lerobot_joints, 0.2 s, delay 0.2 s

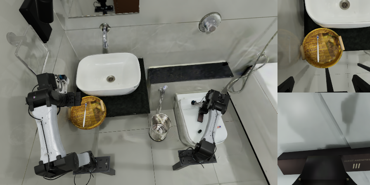R joints -31 175 118 -35 0 -90, 395 -546 -262, -3 1 -100, 86 -51 -3, 46. L joints 13 78 98 -84 6 11, 275 354 311, 45 -1 -89, 0 -100 1, 95. Camera -116 21 986, 52 -2 -86, -7 -100 -2
{"right_j1.pos": -30.8, "right_j2.pos": 174.8, "right_j3.pos": 118.1, "right_j4.pos": -35.1, "right_j5.pos": 0.4, "right_j6.pos": -90.3, "right_grip.pos": 49, "left_j1.pos": 13.0, "left_j2.pos": 77.6, "left_j3.pos": 97.8, "left_j4.pos": -84.5, "left_j5.pos": 6.4, "left_j6.pos": 11.4, "left_grip.pos": 100}

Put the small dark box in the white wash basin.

{"right_j1.pos": -29.5, "right_j2.pos": 155.8, "right_j3.pos": 105.2, "right_j4.pos": -40.0, "right_j5.pos": 0.5, "right_j6.pos": -90.0, "right_grip.pos": 46, "left_j1.pos": 13.0, "left_j2.pos": 77.6, "left_j3.pos": 97.8, "left_j4.pos": -84.5, "left_j5.pos": 6.4, "left_j6.pos": 11.4, "left_grip.pos": 100}
